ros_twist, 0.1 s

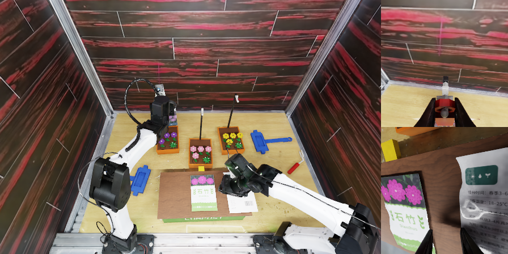R 179 -83 138, 15 39 -91, -6 -91 -40, 36. L 543 188 298, 96 11 -25, 12 -99 1, 25. Camera -116 53 914, 63 0 -78, 0 -100 0

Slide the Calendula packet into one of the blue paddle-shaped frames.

right_twist: {linear: {x: 0.000, y: 0.000, z: 0.000}, angular: {x: 0.00, y: 0.00, z: 0.00}}
right_gripper: {position: 0.037}
left_twist: {linear: {x: 0.010, y: -0.002, z: -0.023}, angular: {x: 0.00, y: 0.00, z: 0.00}}
left_gripper: {position: 0.014}
